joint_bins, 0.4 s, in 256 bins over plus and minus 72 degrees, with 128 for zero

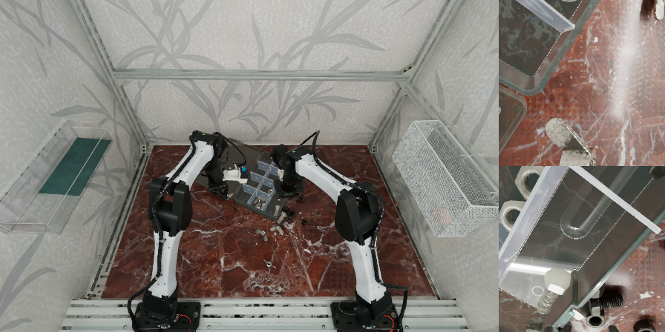R joints 29 127 112 -73 0 21, 383 -87 81, 2 3 -100, 14 -99 -2, 31. L joints -16 129 119 -88 17 65, 376 148 112, -21 -24 -95, -96 -15 25, 19. Camera -117 51 886, 63 0 -77, 0 -100 0

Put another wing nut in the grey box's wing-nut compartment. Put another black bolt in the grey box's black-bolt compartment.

128 128 129 128 128 128 84 128 128 128 128 128 128 0
